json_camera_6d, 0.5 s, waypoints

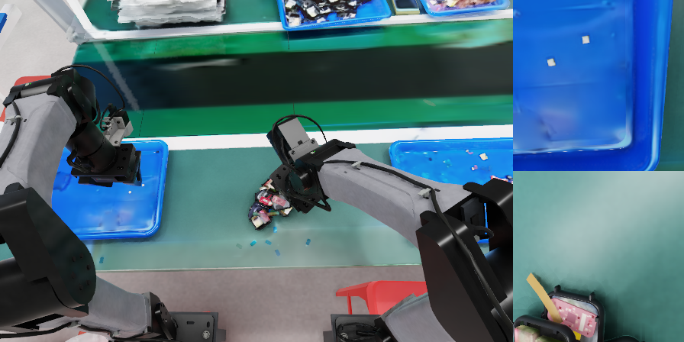R 75 43 713, -9 19 98, 69 72 -8, 35. L -270 19 656, 6 47 88, 100 -1 -6, 58. Camera 702, -5 -46 -89
{"right": {"position": [0.075, 0.043, 0.713], "rotation": [0.721, -0.665, 0.197, 0.688, 0.721, -0.082], "gripper": 0.035}, "left": {"position": [-0.270, 0.019, 0.656], "rotation": [0.023, -0.884, 0.467, 0.998, -0.008, -0.064], "gripper": 0.058}}

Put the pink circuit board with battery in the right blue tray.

{"right": {"position": [0.077, 0.041, 0.718], "rotation": [0.724, -0.665, 0.184, 0.685, 0.724, -0.080], "gripper": 0.033}, "left": {"position": [-0.270, 0.020, 0.656], "rotation": [0.023, -0.884, 0.467, 0.998, -0.008, -0.064], "gripper": 0.057}}
